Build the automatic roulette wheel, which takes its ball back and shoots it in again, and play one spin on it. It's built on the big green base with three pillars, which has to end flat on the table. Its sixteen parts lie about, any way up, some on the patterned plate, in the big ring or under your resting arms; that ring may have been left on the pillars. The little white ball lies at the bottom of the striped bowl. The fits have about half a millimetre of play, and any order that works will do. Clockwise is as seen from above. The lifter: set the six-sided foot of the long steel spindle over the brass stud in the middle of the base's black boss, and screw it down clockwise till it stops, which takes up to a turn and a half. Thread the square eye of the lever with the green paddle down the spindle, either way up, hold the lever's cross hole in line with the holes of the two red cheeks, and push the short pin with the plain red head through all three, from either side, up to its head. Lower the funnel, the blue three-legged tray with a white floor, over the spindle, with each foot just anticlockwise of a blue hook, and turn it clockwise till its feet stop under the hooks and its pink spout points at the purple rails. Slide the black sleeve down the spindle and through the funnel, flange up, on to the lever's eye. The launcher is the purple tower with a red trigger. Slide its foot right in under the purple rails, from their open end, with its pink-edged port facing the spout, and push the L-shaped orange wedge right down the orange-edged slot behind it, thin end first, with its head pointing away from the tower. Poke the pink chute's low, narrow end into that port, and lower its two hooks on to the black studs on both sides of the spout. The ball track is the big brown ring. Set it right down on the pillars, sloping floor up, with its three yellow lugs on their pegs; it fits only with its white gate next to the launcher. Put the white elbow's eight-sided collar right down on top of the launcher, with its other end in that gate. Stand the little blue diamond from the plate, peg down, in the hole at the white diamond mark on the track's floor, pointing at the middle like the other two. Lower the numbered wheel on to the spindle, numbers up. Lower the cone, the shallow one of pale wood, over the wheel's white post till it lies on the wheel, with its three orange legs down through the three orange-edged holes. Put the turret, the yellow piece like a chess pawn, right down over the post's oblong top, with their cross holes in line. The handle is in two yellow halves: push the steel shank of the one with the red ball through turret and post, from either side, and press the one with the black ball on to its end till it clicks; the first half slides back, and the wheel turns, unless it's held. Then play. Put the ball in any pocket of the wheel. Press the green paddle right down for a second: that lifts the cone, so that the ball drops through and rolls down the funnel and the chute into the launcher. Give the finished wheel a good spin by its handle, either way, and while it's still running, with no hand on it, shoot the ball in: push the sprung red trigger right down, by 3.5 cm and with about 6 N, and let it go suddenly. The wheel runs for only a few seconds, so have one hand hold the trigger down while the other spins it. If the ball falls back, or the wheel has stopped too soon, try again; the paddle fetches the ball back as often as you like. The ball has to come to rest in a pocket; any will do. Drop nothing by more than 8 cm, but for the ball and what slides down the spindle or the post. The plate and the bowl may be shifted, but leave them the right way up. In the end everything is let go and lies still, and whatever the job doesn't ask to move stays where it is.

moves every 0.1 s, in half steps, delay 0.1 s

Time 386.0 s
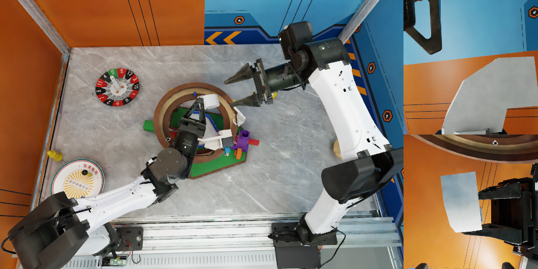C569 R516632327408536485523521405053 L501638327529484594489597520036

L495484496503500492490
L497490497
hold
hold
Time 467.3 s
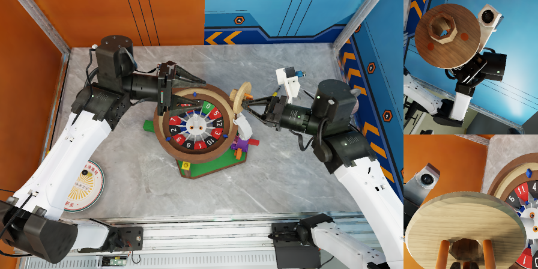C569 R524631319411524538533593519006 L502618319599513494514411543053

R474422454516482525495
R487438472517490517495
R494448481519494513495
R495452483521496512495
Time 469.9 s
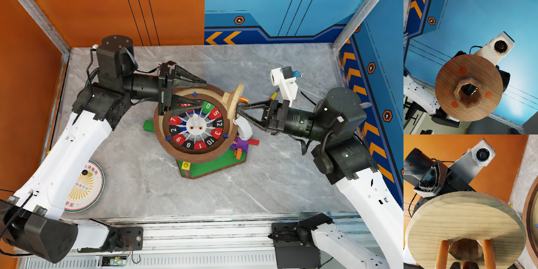C569 R520620311405510528517595527006 L503618319599513493514411543053

hold
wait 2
L515502499
L529504498
L541504498
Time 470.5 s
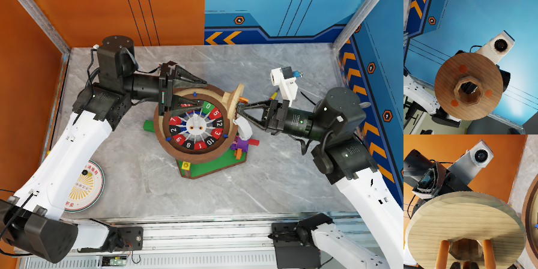C569 R520621311405510529518595526006 L504618319599513493515411543053

L542504502499498502500
L535502509
L528500510
L524492511503494499500
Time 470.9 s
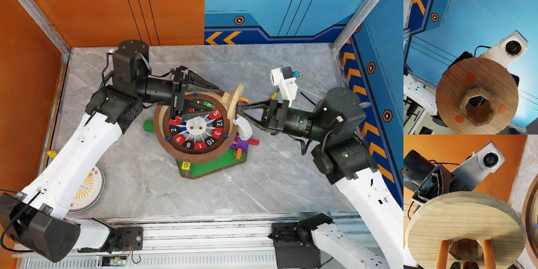C569 R520621311405510529518595526006 L510621317599514491517412545053

L519488511503494497500
L519488511503496497500
L519492511
L520492509
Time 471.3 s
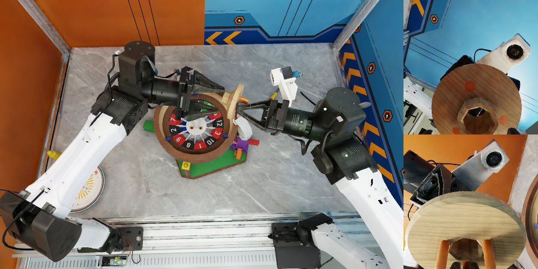C569 R520621311405510529518595526006 L513621317599514491517412545053

L516490508505496498500
L510486508505496498500
L505484508505496498500
L503484510505496498500
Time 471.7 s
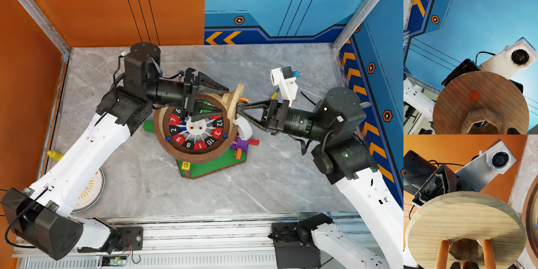C569 R520620311405510529518595527006 L515622317599515492517413546053

L504484508505498498500
L504484508505498498500
L504484508
L502484505
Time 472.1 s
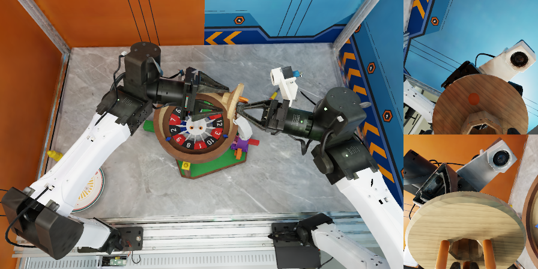C569 R520620311405510529518595527006 L515622318599515493517413545053

L501488503
L502494501
hold
hold
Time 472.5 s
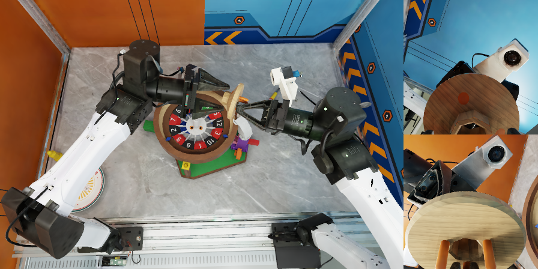C569 R520620311405510529518595527006 L515620318599514493516412544053

L500500500500500500460
L500500500498500499460
L500500500498500499466
L500500500500500500471
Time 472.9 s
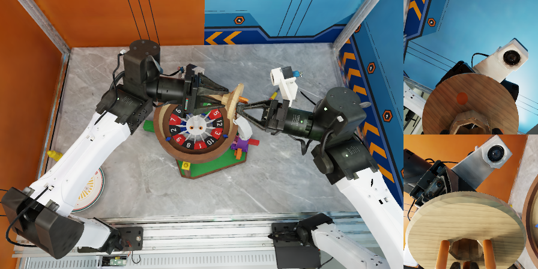C569 R520620311405510529518595526006 L515620318599514493516411544030

L500500500500500500471
L500500500500500500471
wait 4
R500500500502500501515
R500500500502500501515
R500500500502500501512
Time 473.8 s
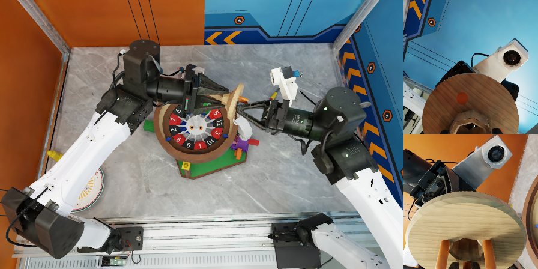C569 R520620311405510529518595527014 L515620318599514493516412544030

hold
hold
R502504501
R502506501
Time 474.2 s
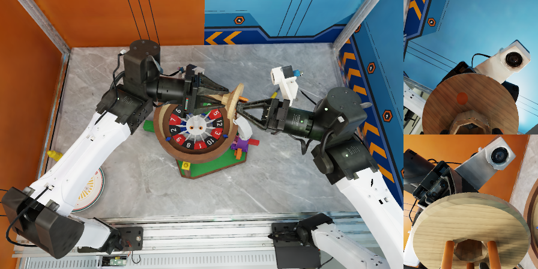C569 R520620311405509529517594528020 L515620318599514493516412544030

R500506500
R500506500
R500506500
R500506500
R500506500
R500506500
R500506500
R500506500
R500506500
R500506500
R500504500
hold
R511500498
R524498494
R536496488
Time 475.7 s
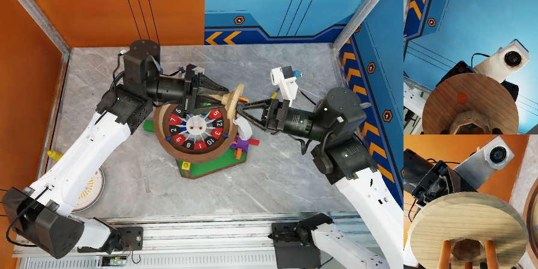C569 R520620311405509529517595527020 L515620318599514493516412544030

R542494483
R538494478
R529500479
R524504481499494497500
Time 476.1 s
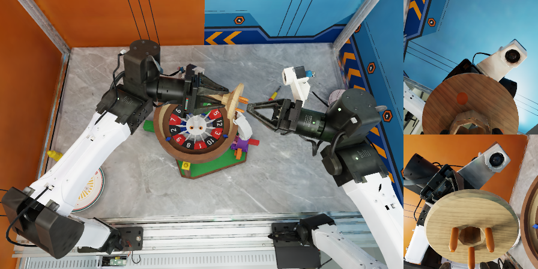C569 R526618311405508530517594528020 L515620318599514493516412544030

R521506484
R521506484
R519502482
R519500482
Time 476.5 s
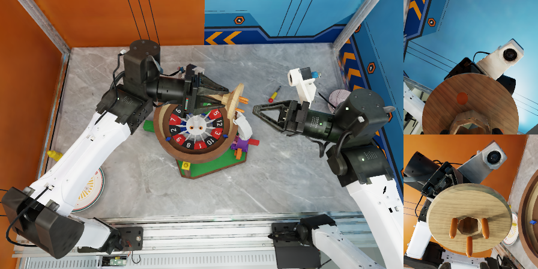C569 R529619310405508530517594528020 L515620318599514493516412544030

R514502484
R509504488
R506504489
R505504491
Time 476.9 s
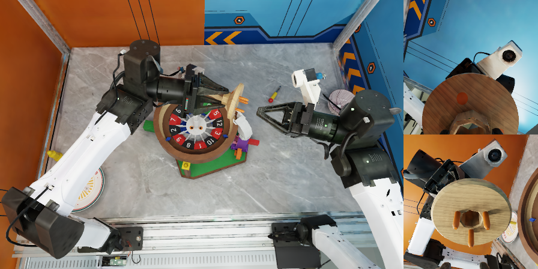C569 R531618309405508529517594529020 L515620318599514493516412544030

R505504493
R505502493
R505502493
R502500494
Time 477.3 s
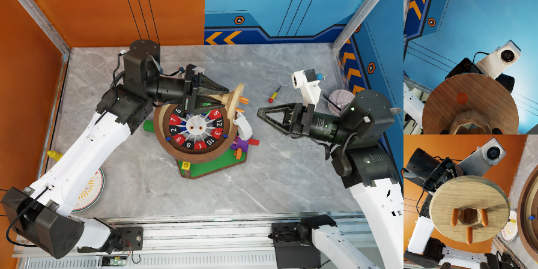C569 R531619308404509528517594528020 L515620318599514493516412544030

hold
hold
hold
hold
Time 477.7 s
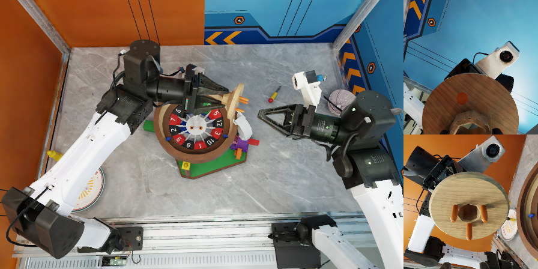C569 R531619307404509528517595528020 L515620318599514493516412544030

hold
R507502505509502493500 L502498505508494507490
R516506508519504488500 L507496509516488514490
R536510513540508472500 L510506525532476535490
R550510514560510458500 L512524538542468554490
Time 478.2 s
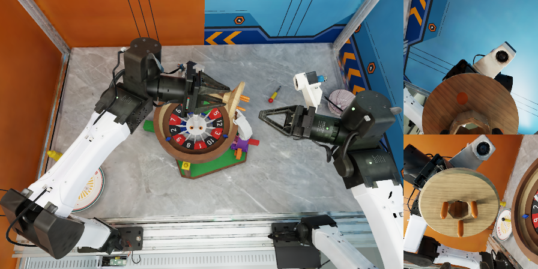C569 R533621308405512530521593531020 L516618319598517497517409539030

R559512507576506445500 L500562551549468575490
R564522500580504433500 L485598558549472592490
R565534485578496426500 L461622550546482606490
R565540473576490421500 L439630538545490615490
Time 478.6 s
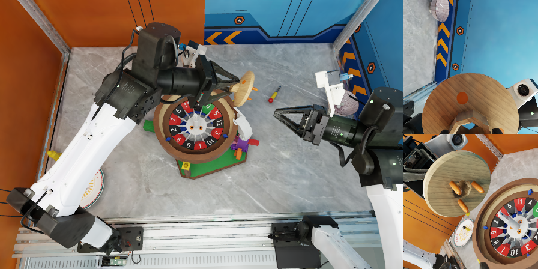C569 R543621309411521541543568559020 L520618325589542519540409515030

R559540460571482422500 L418622515542504618490
R553540449565476421500 L404608501541514621490
R536534449549474435500 L394596493537524620490
R523528453536476449500 L389592489531530620490
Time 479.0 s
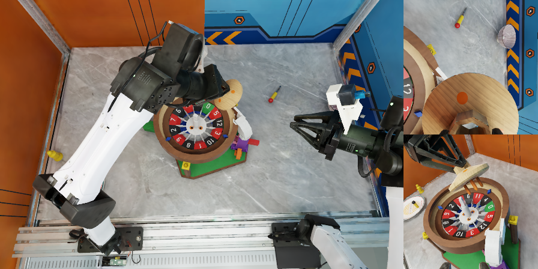C569 R553624305420536548557521579020 L513630329558574533580440495030

R512522468518482468500 L396590488522532610490
R507516481506490483500 L406582489516530597490
R503508491499496491500 L426574492508522571490
R501504496 L444568495505514551490
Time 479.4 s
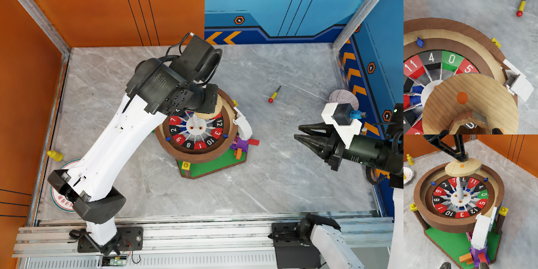C569 R555627300422543546551501586020 L503640327526589538595483475030

L459556496501506532490
L473524499505502517490
L480494501509500505490
L484484498508498503490
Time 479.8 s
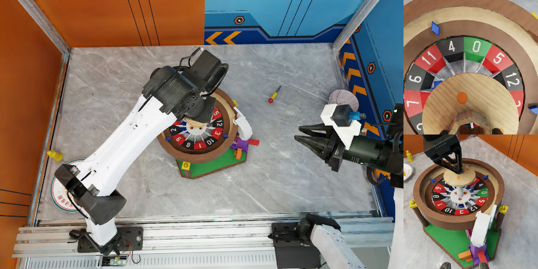C569 R555627300423544546551500586020 L499651327513593535595498470030

L482486496506498502490
L481492495505496504490
L481492495502496505490
L481492495502496505490
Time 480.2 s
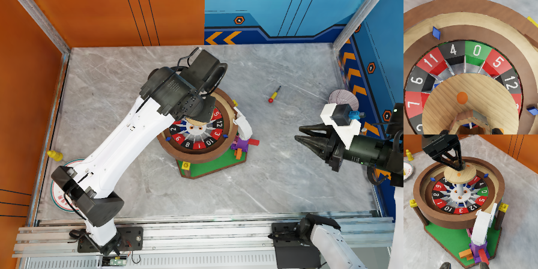C569 R555627300423545546552501586020 L499650327514592536595498469030

L485494495
L488496493
L489498494
L492504493
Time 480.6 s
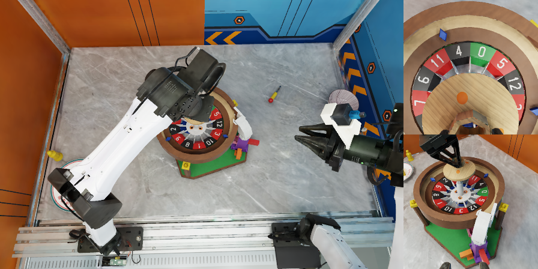C569 R555627300423545546552502585020 L498648327513591539595500470030

L496508494
L499506497
L501504498
hold
